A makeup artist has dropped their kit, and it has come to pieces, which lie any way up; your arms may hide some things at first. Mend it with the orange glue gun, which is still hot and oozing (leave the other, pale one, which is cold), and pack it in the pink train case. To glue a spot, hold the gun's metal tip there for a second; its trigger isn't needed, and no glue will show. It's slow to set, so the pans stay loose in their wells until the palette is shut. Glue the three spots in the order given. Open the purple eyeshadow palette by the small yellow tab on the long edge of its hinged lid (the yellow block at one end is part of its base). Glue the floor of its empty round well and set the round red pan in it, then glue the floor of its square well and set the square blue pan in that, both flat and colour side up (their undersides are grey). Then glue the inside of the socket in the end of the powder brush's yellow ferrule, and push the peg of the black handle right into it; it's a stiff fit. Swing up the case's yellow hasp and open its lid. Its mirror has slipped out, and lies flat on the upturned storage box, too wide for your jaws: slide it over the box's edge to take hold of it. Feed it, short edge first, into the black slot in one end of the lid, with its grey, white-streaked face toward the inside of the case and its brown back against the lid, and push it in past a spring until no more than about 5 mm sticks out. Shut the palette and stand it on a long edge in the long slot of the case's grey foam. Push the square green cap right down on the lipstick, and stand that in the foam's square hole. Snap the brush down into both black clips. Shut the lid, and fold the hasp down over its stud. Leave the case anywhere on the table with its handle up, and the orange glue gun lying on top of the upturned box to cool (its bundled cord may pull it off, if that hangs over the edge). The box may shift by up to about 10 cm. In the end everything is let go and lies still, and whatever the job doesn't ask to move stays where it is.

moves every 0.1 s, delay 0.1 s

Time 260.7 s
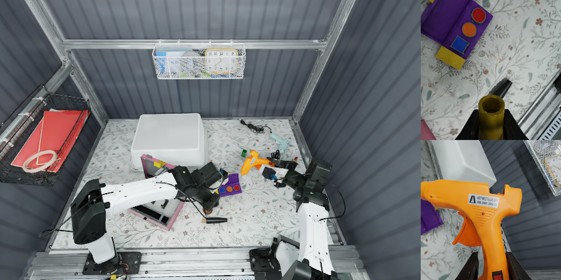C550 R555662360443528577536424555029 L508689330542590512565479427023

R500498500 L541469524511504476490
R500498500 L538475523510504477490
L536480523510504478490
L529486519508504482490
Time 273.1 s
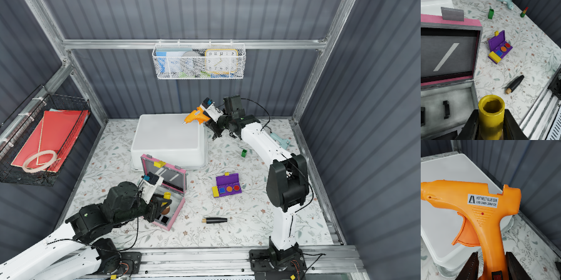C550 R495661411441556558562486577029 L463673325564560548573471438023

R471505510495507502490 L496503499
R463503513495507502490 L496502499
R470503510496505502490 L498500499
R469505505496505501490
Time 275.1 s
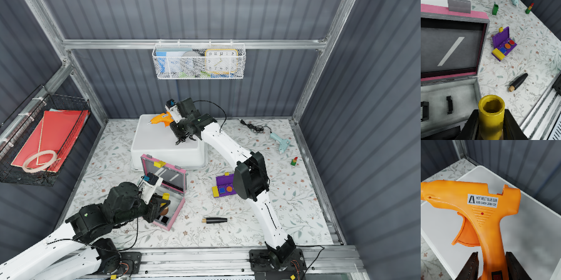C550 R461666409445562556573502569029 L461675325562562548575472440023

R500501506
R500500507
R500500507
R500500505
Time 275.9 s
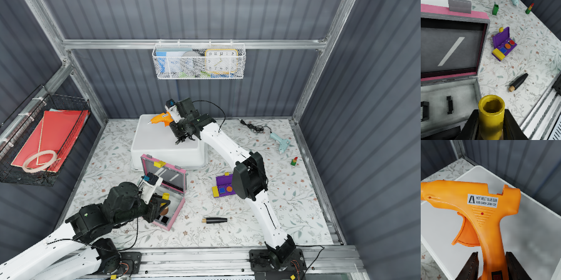C550 R461666411446562557574501568029 L461675325562562548575472440023

hold
hold
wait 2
R495509506
R490517512
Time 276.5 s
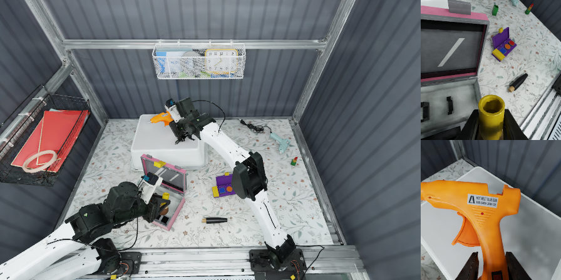C550 R460666411446561558574501568029 L461674325562562548575472439023

R487528515
R489533513
R494533508
R495533506497500498490
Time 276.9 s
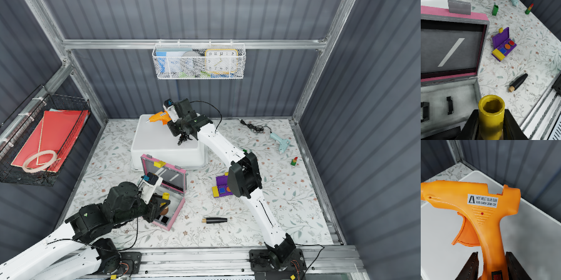C550 R457671416446559560574499567029 L461674325562562548575472439023

R494530504497499499490
R494530504497499499490
R495532502496499498490
R496535500494499497490
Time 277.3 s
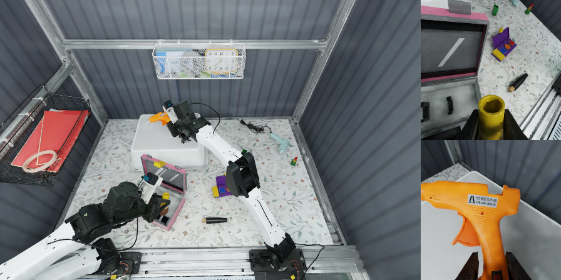C550 R455672419445556562574498567029 L461674325562562548575472439023

R498537499493499497490
R499539498492499496490
R500541495492499496490
R501543493491499495490
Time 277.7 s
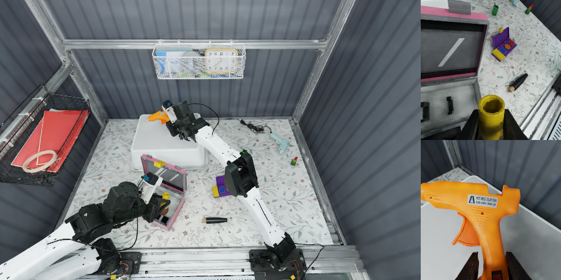C550 R454672420444554563574498567029 L461674325562562548575472439023

R501545493491499495490
R502546493491499495490
R503547492490499494490
R503547491489499494490
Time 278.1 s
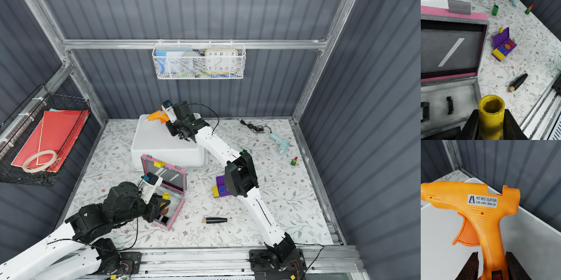C550 R453672421443552564574498567029 L461674325562562548575472439023

R504547491489499494490
R504547491489499494490
R503547490489499493490
R503547490488499493490
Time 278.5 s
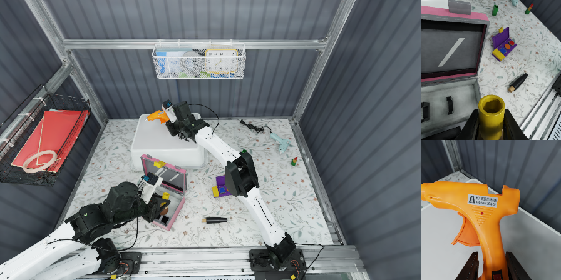C550 R453672421443551564574498567029 L461674325562562548575472439023

R503547490488499493490
R504547491488499493490
R504546490488499493490
R504544491489499494490
R503544491489499494490
R503544491489499494490
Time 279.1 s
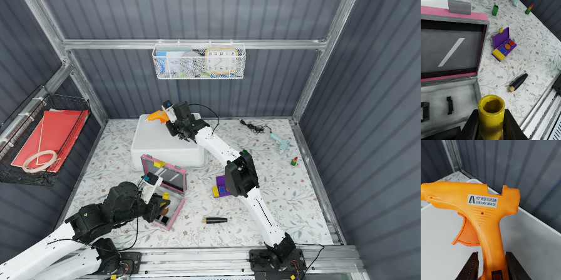C550 R453672421443551564574498567029 L461674325562562548575472439023

R503545490489499493490
R503544491489499493490
R503544491489499493490
R503544491489499493490
R503544491489499493490
R504544491489499493490
R504544491489499493490
R500500500500500500490
hold
R500502499
R501502499
R501503499 L500498500507496500490
R500503499 L500496501514493500490
R500503499 L499496502519489501490
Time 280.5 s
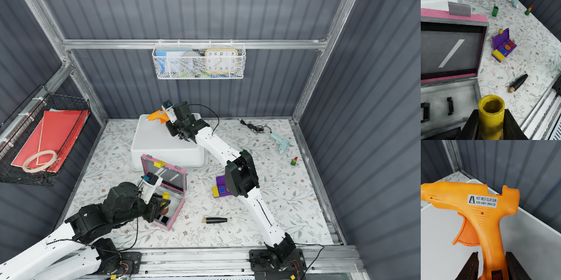C550 R453672421443551564574498567029 L463672324563558551574475437023

R500503499 L495502506521484502490
R500503499 L491503511522480503490
R500503499 L489503513523478503490
R500503499 L487500514517481502490
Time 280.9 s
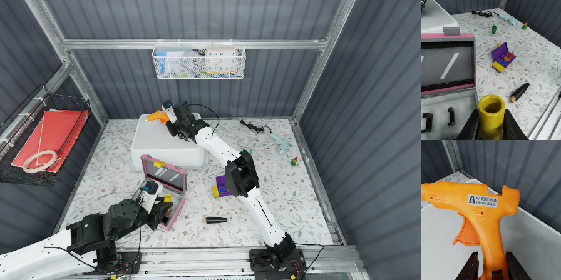C550 R453672421443551564574498567029 L464671322559546567578488439023

R500502499 L486500514511484500490
R500503499 L487502512506488500490
R500503499 L490507507503492501490
R500503499 L492510504501494503490
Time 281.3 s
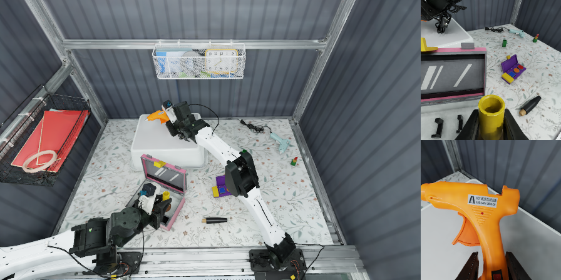C550 R453672421443551564574498567029 L463668325553538576584492446023

R500503499 L493512503500496503490
R501503499 L495511502500497503490
R500503499 L497509500
R500503499 L499503500
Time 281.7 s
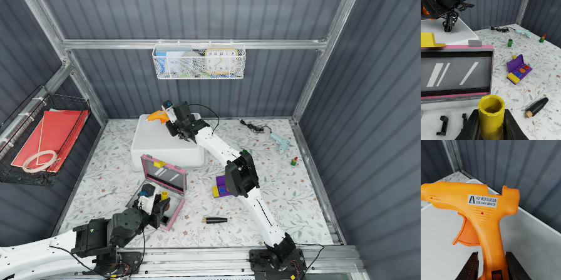C550 R453672421443551564574498567029 L461671326549539578586494449023

R500503499
R501503499
R501503499 L501501499
R500503499
R505503500497501499490
R510504500494502498490
R514505500492504497490
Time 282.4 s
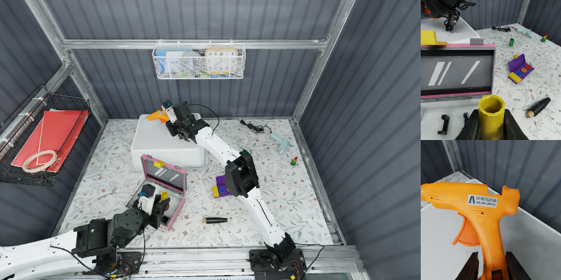C550 R453672421443551564574498567029 L461671326549539578586494449023

R518505501490505496490
R520508501490504496490
R519510501492504497490
R518511500494503497490
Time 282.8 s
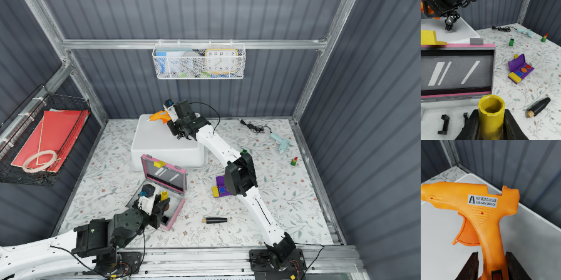C550 R456673421445556562575500566029 L461671326549539578586494449023

R519512501494503496490
R519512502494503496490
R521514502494503495490
R523516502494503494490
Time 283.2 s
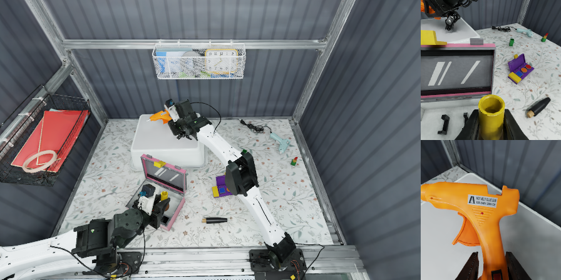C550 R456673421444556561574502567029 L461671326549539578586494449023

R524518503493504494490
R523518503494504494490
R522517503494504493490
R522517503494504493490
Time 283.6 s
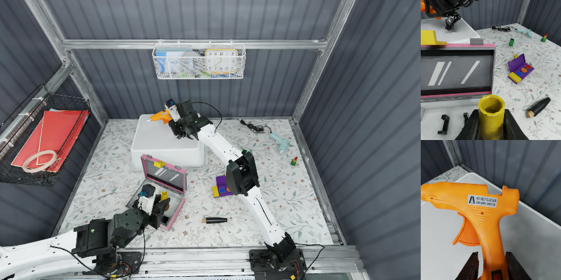C550 R456673421443556560574503568029 L461671326549539578586494449023

R522517503494504493490
R521517504495504493490
R521517504495505494490
R520517504495505493490
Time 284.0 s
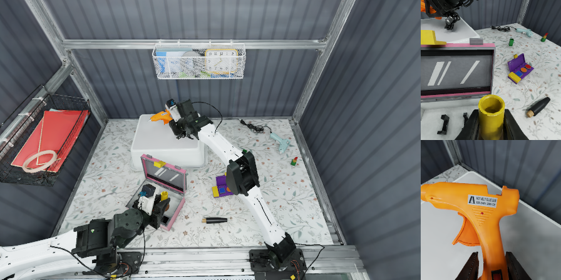C550 R457673421443557559573503568029 L461671326549539578586494449023

R521517504495505493490
R521516504495505493490
R520516504496505494490
R520516504496505494490
R520516504496505494490
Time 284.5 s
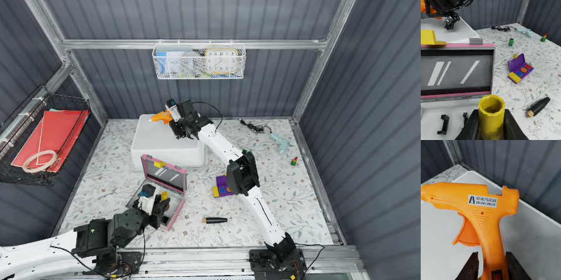C550 R457673421443557559573503568029 L461671326549539578586494449023

R520516504495505493490
R520516504495505493490
R520516505495505494490
R518515506496504494490
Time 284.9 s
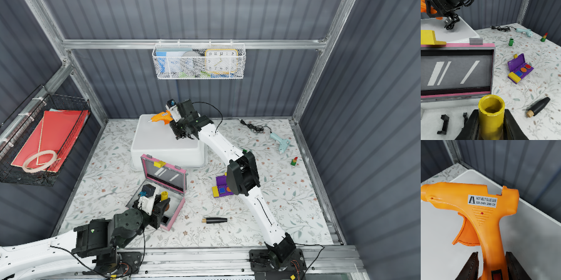C550 R458674420444558559574503568029 L461671326549539578586494449023

R517515506497504495490
R517515506497504495490
R516514506497504495490
R516514506497504495490
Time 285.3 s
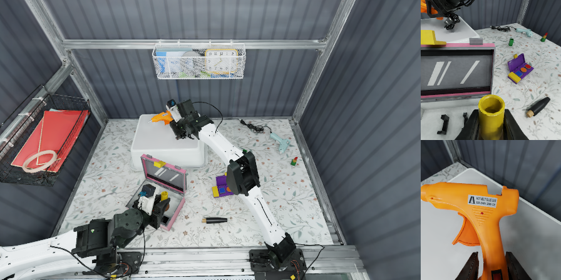C550 R458674420444559558574503568029 L461671326549539578586494449023

R516514506497504495490
R515514506497504495490
R515514506498504495490
R514514506498504495490
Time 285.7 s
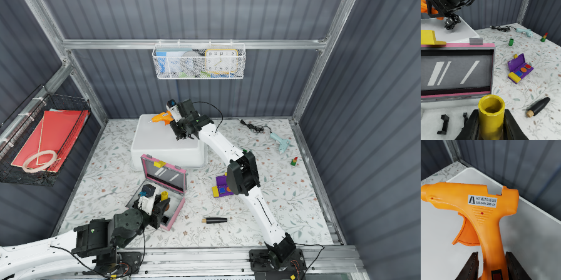C550 R458674420444559558574503567029 L461671326549539578586494449023

R514514507498504496490
R514514507498504496490
R514514507498504496490
R514514506498504496490
R514513506498504496490
R514514506498504496490
R514514506498504495490
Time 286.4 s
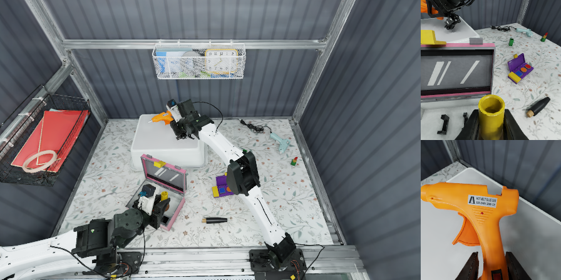C550 R458674420444559558574503567029 L461671326549539578586494449023

R514514505498504495490
R514514505497504495490
R514514505497504495490
R511511501498504495490
R506509497498504496490
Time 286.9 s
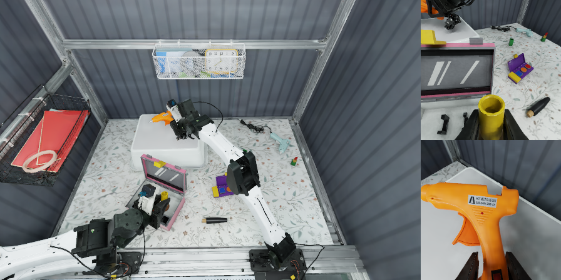C550 R458674420444559558574503567029 L461671326549539578586494449023

R503507494498504496490
R500505489498504495490
R498507486497503494490
R497509483495503494490
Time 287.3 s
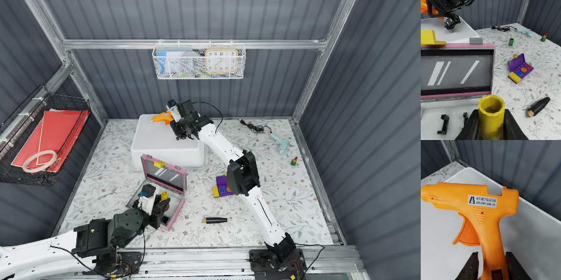C550 R458674420447559560575501566029 L461671326549539578586494449023

R496511479493501494490
R495512478492500495490
R493512479493500496490
R492513480494499497490
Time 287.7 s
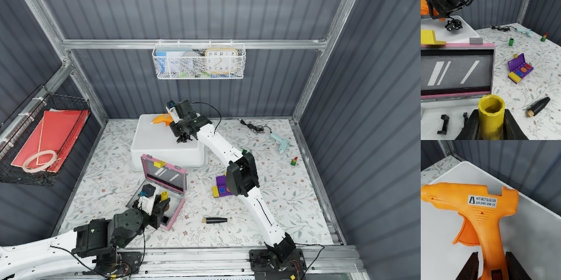C550 R460675418451563560577500564029 L461671326549539578586494449023

R492515481494499497490
R491514483494499498490
R490515484494498498490
R488515486495498499490
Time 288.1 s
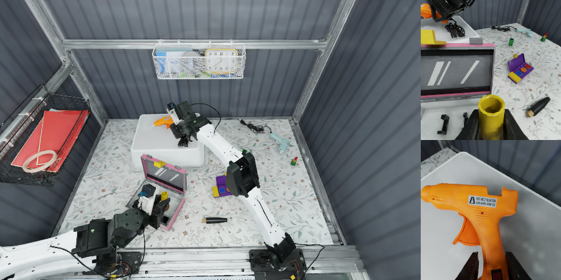C550 R461676416453566559578499562029 L461671326549539578586494449023

R487515485495498499490
R487515485496497499490
R487515486496497499490
R487515485496497498490
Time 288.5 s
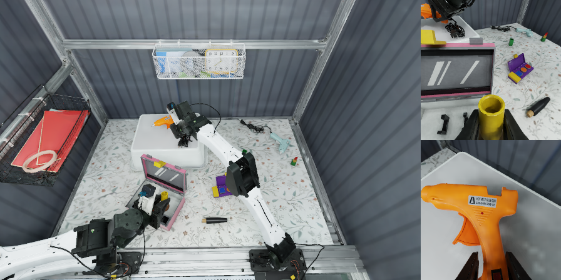C550 R461676416454566559578500562029 L461671326549539578586494449023

R487515485496497498490
R487515485496497498490
R487514486495497499490
R487514486495497499490
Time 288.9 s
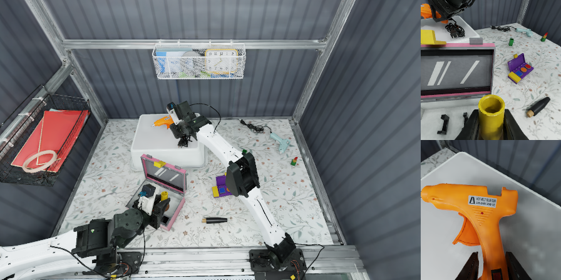C550 R461676416454566559579499562029 L461671326549539578586494449023

R487514485495497499490
R487514485496497499490
R487515486496497499490
R487515486496497499490
R487515485496497499490
R487515485496496499490
R500500500500500500490
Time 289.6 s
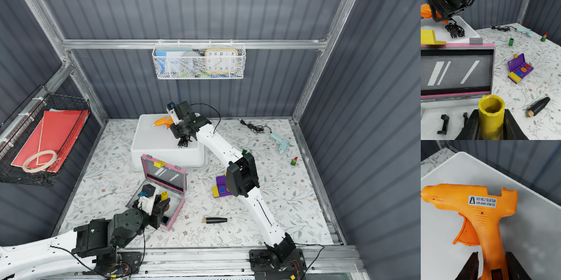C550 R461676416454566559579499562029 L461671326549539578586494449023

hold
R497500498
R496500497
R496501497
R496500497
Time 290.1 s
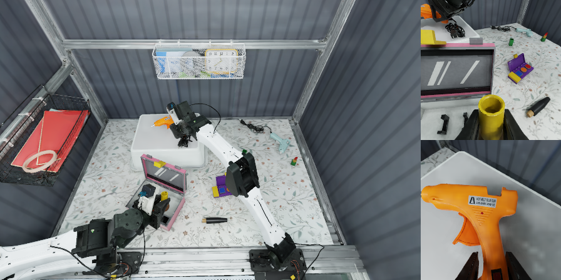C550 R461676416454567559579500562029 L461671326549539578586494449023

R496500497
R496502505502497502490
R496504511502495504490
R497505512502495505490
R498508514503495504490
R498510516503497503490
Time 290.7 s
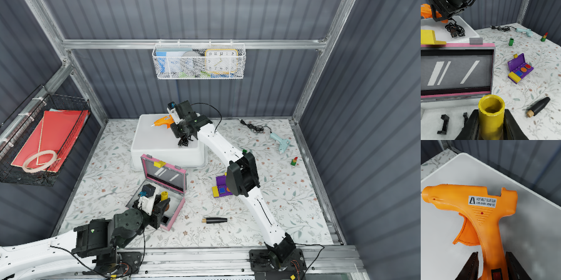C550 R461676417451565558577502564029 L461671326549539578586494449023

R498512516503498502490
R499513514503498502490
R500515513502499501490
R501518512501499500490
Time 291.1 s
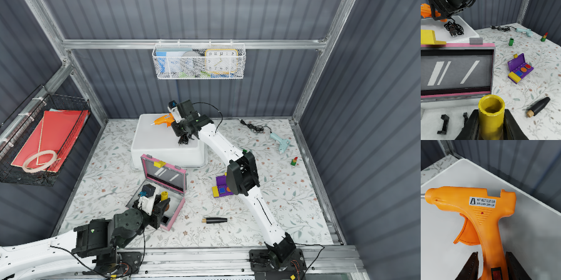C550 R460676420448562559576502565029 L461671326549539578586494449023

R502518510
R502521509499499498490
R502523507498499497490
R502522506498499497490
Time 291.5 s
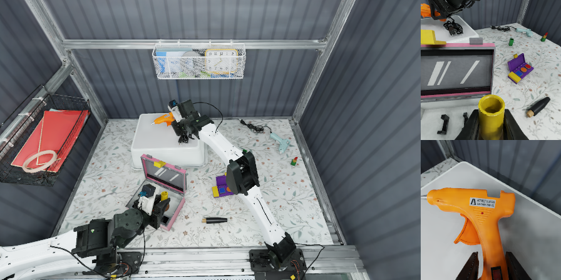C550 R460676422448561560576502565029 L461671326549539578586494449023

R503522504498500497490
R503522503497500497490
R503522503497500497490
R503522503497500497490
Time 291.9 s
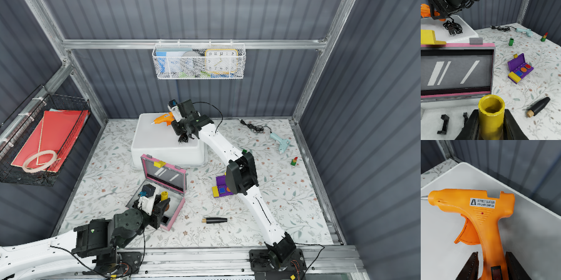C550 R460676422448561560576502565029 L461671326549539578586494449023

R503521503498500497490
R503521503498500497490
R503522503497500497490
R503522503497500497490
R503521503498500497490
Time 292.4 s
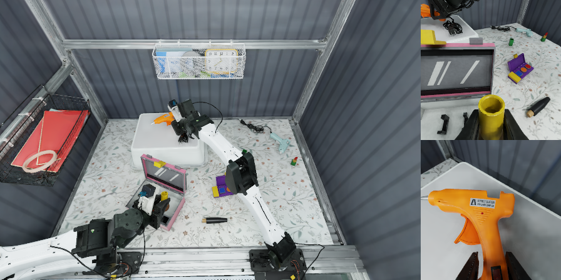C550 R460676422448561560576502565029 L461671326549539578586494449023

R503521503498500497490
R503522503498500497490
R504522503497500497490
R500500500500500500490
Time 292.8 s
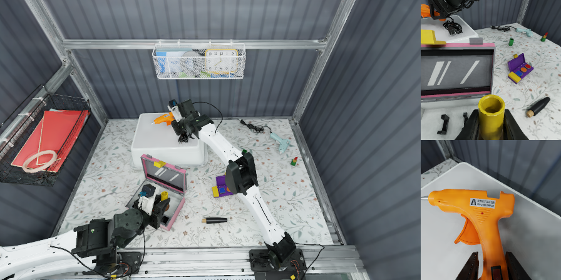C550 R460676422448561560576502565029 L461671326549539578586494449023

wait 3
R494501496501500500490
R487502493502500501490
R483503489
R480504488
R480505487
R478507486
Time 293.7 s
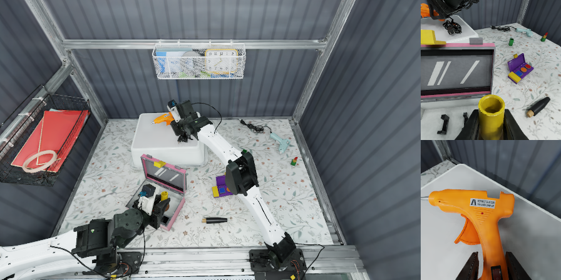C550 R459676423451559564578498562029 L461671326549539578586494449023

R477508484498498502490
R475508483497497502490
R473510481497496502490
R471510480496495503490
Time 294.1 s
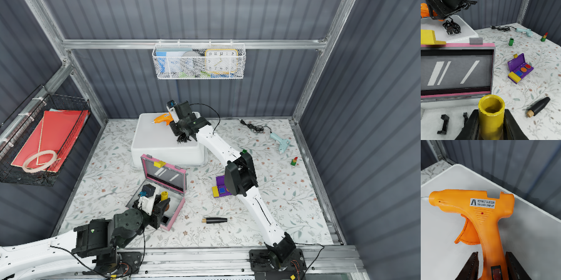C550 R459676423454559566580496560029 L461671326549539578586494449023

R470511478496495503490
R470511478495494504490
R470511478495493504490
R470511478495493504490
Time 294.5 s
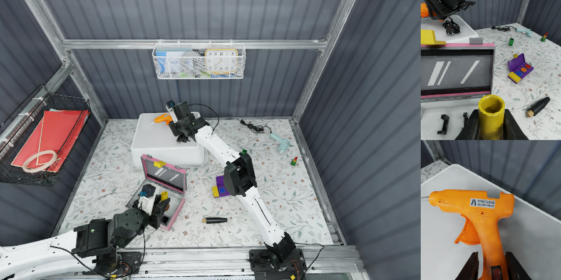C550 R459676423455559567581495559029 L461671326549539578586494449023

R470511478495493504490
R470511478495493504490
R470511478495492505490
R471511478495492505490
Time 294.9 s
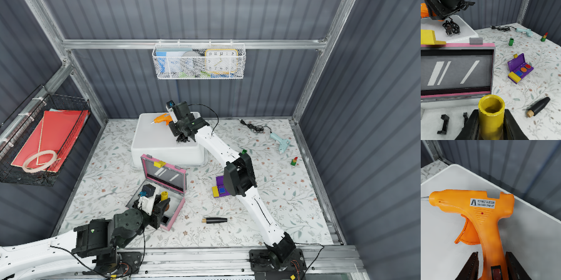C550 R459676423455559568581494558029 L461671326549539578586494449023

R470511478494492505490
R471511477494492504490
R471511477494492504490
R471511477494492504490
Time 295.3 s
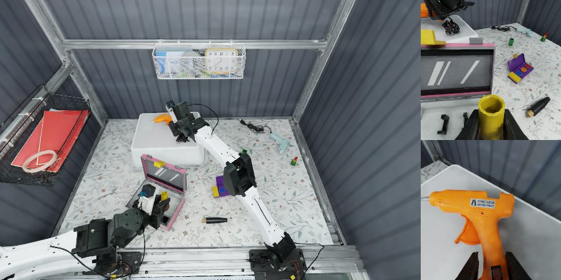C550 R459676423455558568581494558029 L461671326549539578586494449023

R471511478494492504490
R471511478494492504490
R500500500500500500490
hold
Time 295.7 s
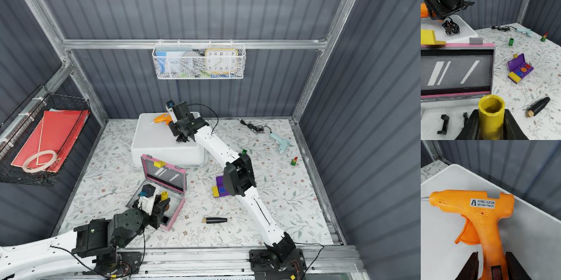C550 R459676423456559568581494558029 L461671326549539578586494449023

hold
R494501496
R494501496500498500509
R495501496
R495500496
R495499497
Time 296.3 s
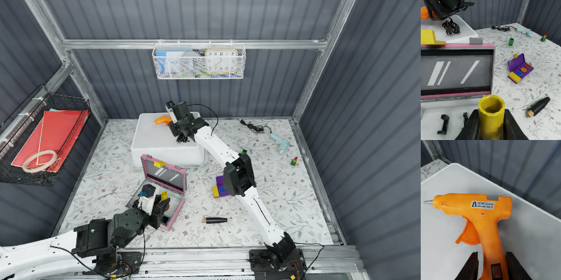C550 R459677423456559567581494558030 L461671326549539578586494449023

R496498497
R497498498
R499498499
R499498499
R499498499
R499498499
hold
R499498499
R499498499
R499498499
R499498499
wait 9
R500499500500500501514
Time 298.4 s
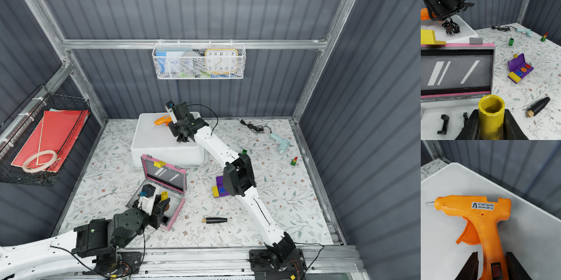C550 R459677423456559567581494558030 L461671326549539578586494449023

R500499500500500501507
R500498500
R499495500
R498495499
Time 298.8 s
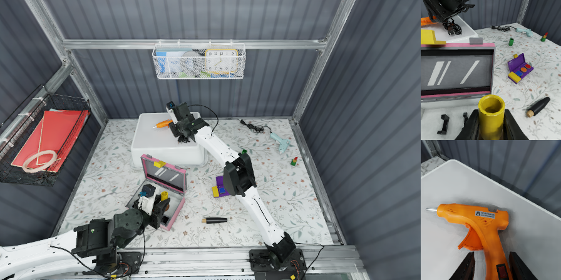C550 R459678423456560567581493558037 L461671326549539578586494449023

R498495499
R498495499
R498495499500500501509
R498495499500500501509
R498495500500500501506
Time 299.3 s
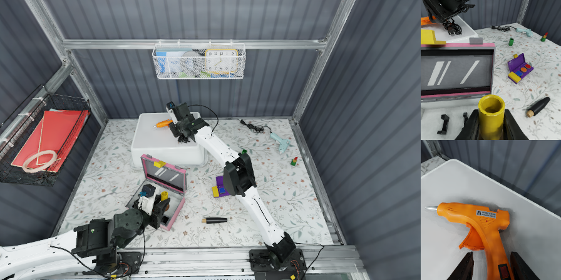C550 R459678422456561566580494559045 L461671326549539578586494449023

R498494502
R499495504503501501500
R499495506503502501500
R500495506503502501500
